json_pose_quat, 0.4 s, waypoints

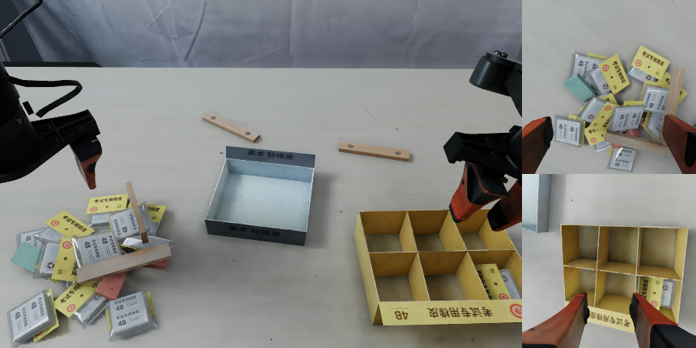R 290 -224 126, 5 30 -95, 3 -95 -30, 41. L 313 235 117, 13 3 -99, 58 -81 5, 100. Camera -11 -12 476, 71 2 -71, 2 -100 -1
{"right": {"position": [0.290, -0.224, 0.126], "rotation": [0.154, -0.988, -0.010, -0.029], "gripper": 0.041}, "left": {"position": [0.313, 0.235, 0.117], "rotation": [0.004, 0.949, 0.307, 0.067], "gripper": 0.100}}

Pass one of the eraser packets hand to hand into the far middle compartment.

{"right": {"position": [0.299, -0.217, 0.114], "rotation": [0.168, -0.986, -0.018, 0.008], "gripper": 0.040}, "left": {"position": [0.319, 0.227, 0.101], "rotation": [-0.013, 0.946, 0.324, 0.025]}}
